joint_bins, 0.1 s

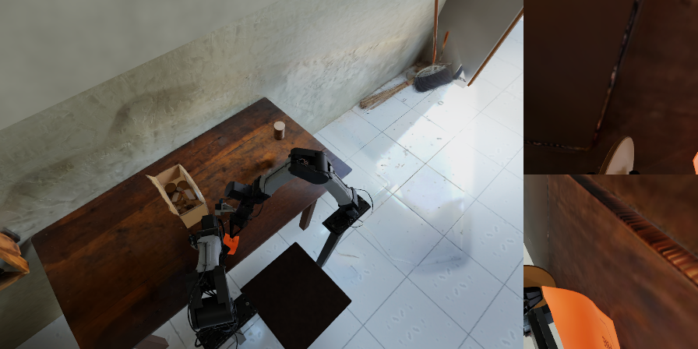R joints 46 125 70 -2 -46 40, 237 106 12, -25 77 -59, 21 -55 -81, 0. L joints -29 81 41 -49 -3 -43, 186 219 28, 3 5 -100, 25 -97 -4, 20. Camera -175 300 1147, 41 -35 -84, -65 -76 0

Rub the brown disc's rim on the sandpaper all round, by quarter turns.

128 128 128 127 128 128 0 134 138 136 120 135 135 53
